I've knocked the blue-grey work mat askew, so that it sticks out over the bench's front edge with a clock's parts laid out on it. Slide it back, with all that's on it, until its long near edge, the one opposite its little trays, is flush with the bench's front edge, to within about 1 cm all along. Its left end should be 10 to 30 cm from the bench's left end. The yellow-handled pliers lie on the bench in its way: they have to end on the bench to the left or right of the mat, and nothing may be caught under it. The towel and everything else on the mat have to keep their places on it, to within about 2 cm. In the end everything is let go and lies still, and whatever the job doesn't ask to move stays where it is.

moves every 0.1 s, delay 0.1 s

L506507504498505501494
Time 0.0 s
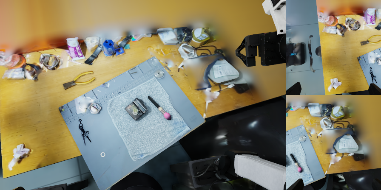C570 R576606323492588547598499518095 L402607293494589545598497517094

L511514508496511502494
L518524514495516503489
L521530519495517504492
L519528521496516505495
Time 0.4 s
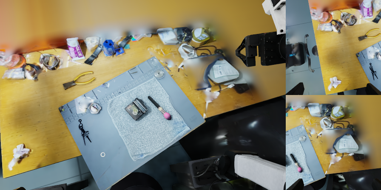C570 R576606323492588547598499518095 L407612294499592540600498507084

L519526524497516505492
L518526526498517506493
L517526524498516505500
L518527523498516505493
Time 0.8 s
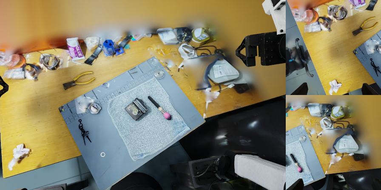C570 R576606323492588547598499518095 L415622299503594533599501488076

L519527524498517505493
L519526523498516505495
L520528524498517504492
L521529524498517504492
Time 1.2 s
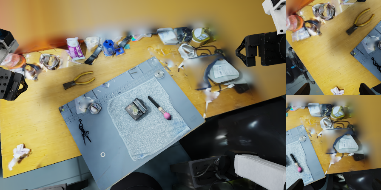C570 R576606323492588547598499518095 L422632305505596527596503471068

L520527522498516504500
L521528522497517504493
L521529523497517504493
L520527522497517504500
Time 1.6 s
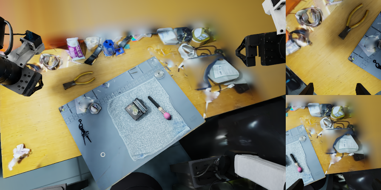C570 R576606323492588547598499518095 L429641311506598520589504455058

L521527523497517504492
L522524525498518504492
L521521526499517503500
L519523524499517503500
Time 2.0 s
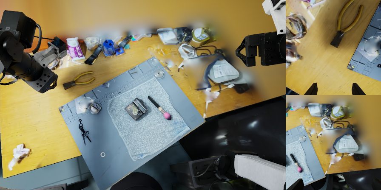C570 R576606323492588547598499518095 L435652316505599511579503439049

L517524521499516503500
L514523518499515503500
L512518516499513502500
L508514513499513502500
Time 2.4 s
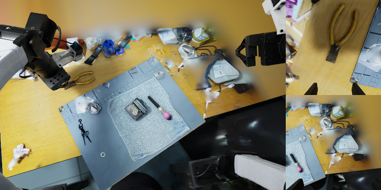C570 R576606323492588547598499518095 L440662320503600506569502428049

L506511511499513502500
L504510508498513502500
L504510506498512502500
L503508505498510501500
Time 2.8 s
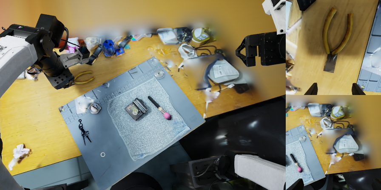C570 R576606323492588547598499518095 L442666322502600503560502420049

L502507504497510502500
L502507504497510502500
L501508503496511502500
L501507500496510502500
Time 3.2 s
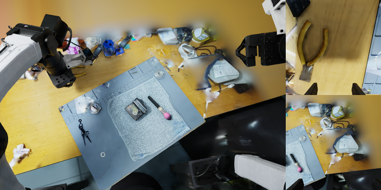C570 R576606323492588547598499518095 L442669324501600502552501415049

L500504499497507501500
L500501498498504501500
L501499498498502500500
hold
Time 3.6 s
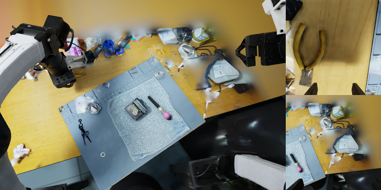C570 R576606323492588547598499518095 L442670324500600500547501412049

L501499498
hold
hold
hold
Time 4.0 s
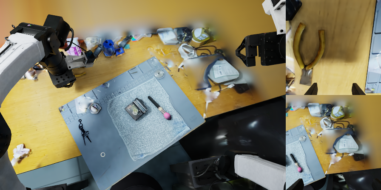C570 R576606323492588547598499518095 L442670324499600500546500411049

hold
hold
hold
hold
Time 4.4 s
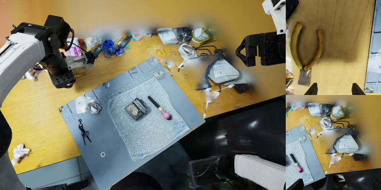C570 R576606323492588547598499518095 L442670323499600498546499411049

L496501506500504500485
L491503511500508500485
L482505519500513500491
L474508524500515500500
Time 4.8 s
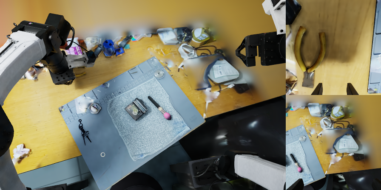C570 R576606323492588547598499518095 L442670326499600499541499409034

L471507524500515500500
L473506520499515500500
L484508510499512500500
L492511502499508500500
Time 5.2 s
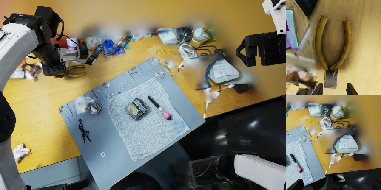C570 R576606323492588547598499518095 L434673334499600500530500404034

L496514497499504500500
L497517497
L497519498
L497518499
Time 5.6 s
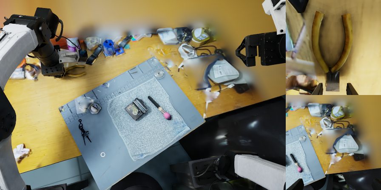C570 R576606323492588547598499518095 L433675333499600498524499403034

L497516500
L497514500
L497511499
L497510498
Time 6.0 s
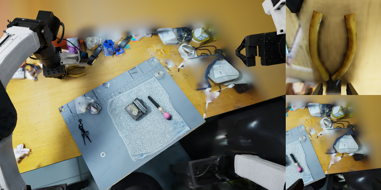C570 R576606323492588547598499518095 L433678334499600499524499403034

L497508497499500500495
L497507498499500500495
L497507497
L497507497
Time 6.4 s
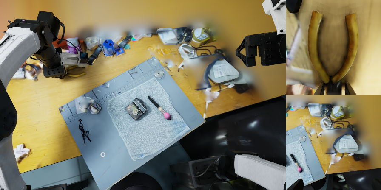C570 R576606323492588547598499518095 L433679334499600499524499403030

L497506497
L497504498
L497504498499499500479
L498504498499499500479
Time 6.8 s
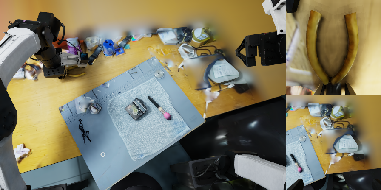C570 R576606323492588547598499518095 L433679334499600499523500403025

L498504496498499500488
L498504496498499500489
L498504496498499500489
L498504496
L498499496
L499494496
L498487496
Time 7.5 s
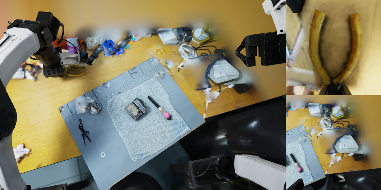C570 R576606323492588547598499518095 L433679335500600500524500403020

L498479496
L499474496
L500469501
L501472505
L501476507504500500490
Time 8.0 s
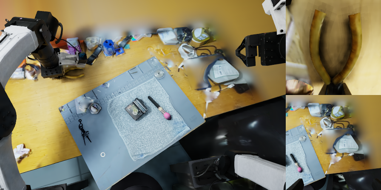C570 R576606323492588547598499518095 L432677332500600495524495403020

L502480507504500500490
L502480508505500500490
L502480509505500500490
L502480510506500500490
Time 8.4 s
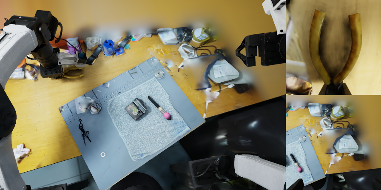C570 R576606323492588547598499518095 L432676331500600494524494403020

L502482509505500500490
L501486506504500500490
L501489503
L501491502
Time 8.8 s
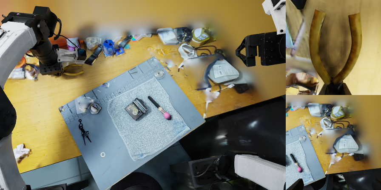C570 R576606323492588547598499518095 L432674333500600496524496403020

L501492501
L500495501
L500498501
hold
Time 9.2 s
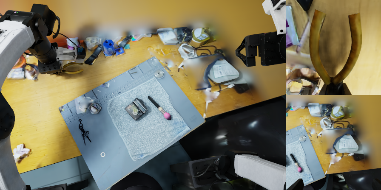C570 R576606323492588547598499518095 L432672334500600498525498403020

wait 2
L498501495500495500490
L495501491500489500490
L492502483500482500490
L489502480500477500490
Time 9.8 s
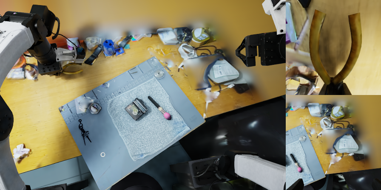C570 R576606323492588547598499518095 L432671332500600498530498404020

L485502479501473500490
L484502480502471500490
L484503481502470500490
L485504481502470500490
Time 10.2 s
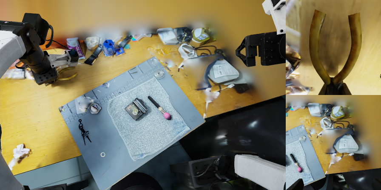C570 R576606323492588547598499518095 L429671323500600496552497415020

L486504482502470500490
L485505480501470500490
L485504480501470500490
L485505480501470500490
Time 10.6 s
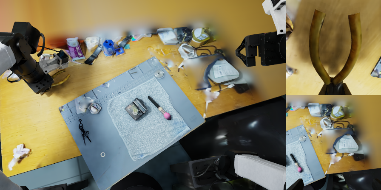C570 R576606323492588547598499518095 L425670316500600497574498433020

L486505480501470500490
L486505480502470500490
L486505479502470500490
L486505479501470500490
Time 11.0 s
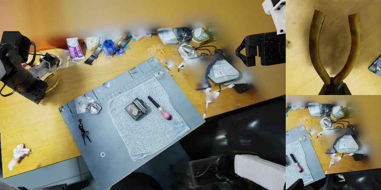C570 R576606323492588547598499518095 L421670308500600497590499456020

L486505480501470500490
L486506480501470500490
L486506478501471500490
L486506478501471500490
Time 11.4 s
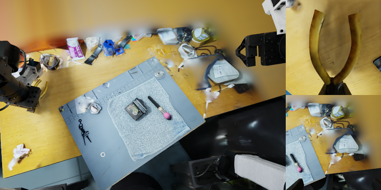C570 R576606323492588547598499518095 L417670301500600498599500484020

L486508479501471500490
L487511481500471500490
L491511487500479500490
L494515492500481500490
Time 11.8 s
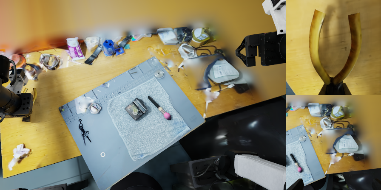C570 R576606323492588547598499518095 L414670293500600498599500511020

L496518496501483500490
L496517497501486500490
L497516499501490500490
L497515501501494500490
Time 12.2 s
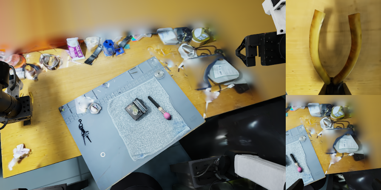C570 R576606323492588547598499518095 L413673291500600498597501526020

L498516501500497500490
L498516500
L498517499
L499519497
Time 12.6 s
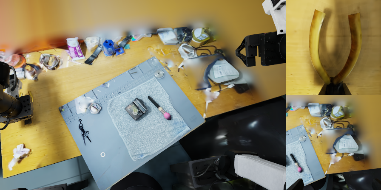C570 R576606323492588547598499518095 L412674293499600500596500529020

L499519496
L499519495497499499490
L499517496497499499521
L499515496497499499521
